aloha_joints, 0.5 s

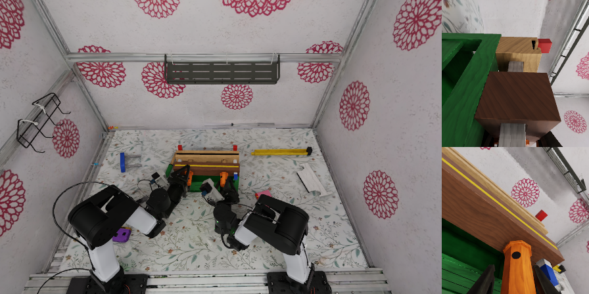R joints 57 112 32 75 60 -37, 328 -65 131, 100 -5 -2, -2 -76 65, 43. L joints -35 108 26 81 -12 -91, 373 80 144, 92 -40 -1, 1 0 100, 44. Camera -117 -51 881, 64 0 -77, -1 -100 -1
[-0.616, 1.880, 0.453, 1.409, -0.217, -1.588, 0.48, 0.989, 1.955, 0.567, 1.315, 1.042, -0.648, 0.47]

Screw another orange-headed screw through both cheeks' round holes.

[-0.616, 1.880, 0.453, 1.409, -0.217, -1.588, 0.44, 0.995, 1.944, 0.551, 1.368, 1.041, -1.577, 0.47]
